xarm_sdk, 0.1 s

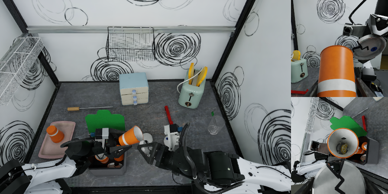R 94 -65 325, 50 77 -39, 14 -52 -84, 74. L 160 9 278, 11 -95 29, -99 -11 0, 54. Camera -132 -48 895, 63 -2 -77, -2 -100 1
right.set_servo_cartesian([94.1, -64.9, 325.3, -115.1, -21.6, -23.2])
right.set_gripper_position(699)
left.set_servo_cartesian([159.5, 9.5, 278.3, 0.9, -73.2, 95.3])
left.set_gripper_position(511)

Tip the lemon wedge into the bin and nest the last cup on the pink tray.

right.set_servo_cartesian([91.6, -77.4, 330.2, -115.8, -21.8, -25.8])
right.set_gripper_position(565)
left.set_servo_cartesian([159.5, 9.5, 278.6, 1.0, -73.2, 95.2])
left.set_gripper_position(284)
